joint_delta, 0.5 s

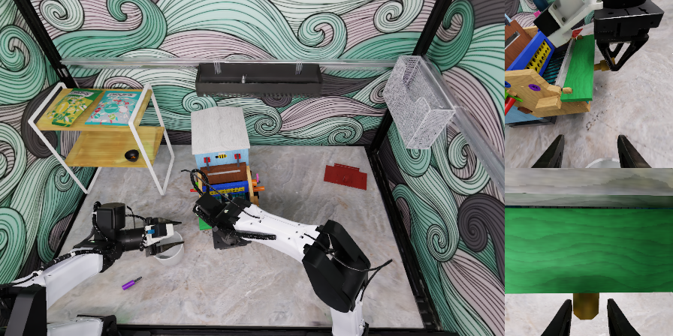R joints 54 108 83 -53 12 42, 266 -2 102, 31 4 -95, 18 -98 2, 33. L joints -1 72 26 1 57 64, 265 152 134, 36 -85 -38, -90 -20 -40, 51. Camera -124 -68 885, 65 1 -76, 1 -100 0

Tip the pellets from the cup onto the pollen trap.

R512472554420503514501 L500500500500500500501
